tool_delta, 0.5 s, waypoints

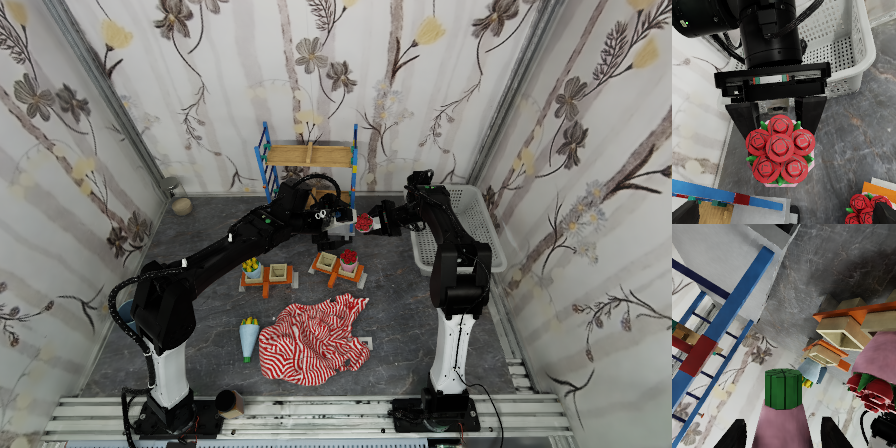R 89 719 583, -81 57 15, 18 48 -86, 37. L 24 649 533, 82 46 33, 7 50 -86, 95. Camera 891, 0 77 63, 100 0 0

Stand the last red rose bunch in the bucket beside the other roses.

R500498500499500500482 L499499507500499500501
